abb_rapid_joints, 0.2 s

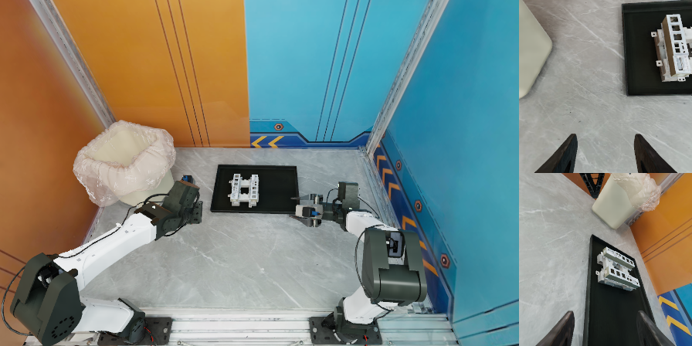R joints -5 91 44 -2 -68 -86, 338 -174 139, 32 91 -28, 78 -8 62, 58. L joints -30 80 55 -29 -19 -20, 338 174 136, 64 2 -77, -4 -100 -5, 54. Camera -122 -57 871, 64 0 -77, 0 -100 0
T_ROB_R: MoveAbsJ [-4.7,91.1,44.4,-1.5,-68.5,-86.3], vmax, fine, tool0;
T_ROB_R: g_MoveTo 58.4;
T_ROB_L: MoveAbsJ [-30.2,80.1,55.0,-29.2,-19.2,-20.3], vmax, fine, tool0;
T_ROB_L: g_MoveTo 53.8;

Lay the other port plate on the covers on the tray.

T_ROB_R: g_MoveTo 59.5;
T_ROB_L: MoveAbsJ [-29.9,79.0,54.4,-28.9,-18.9,-20.0], vmax, fine, tool0;
T_ROB_L: g_MoveTo 54.9;
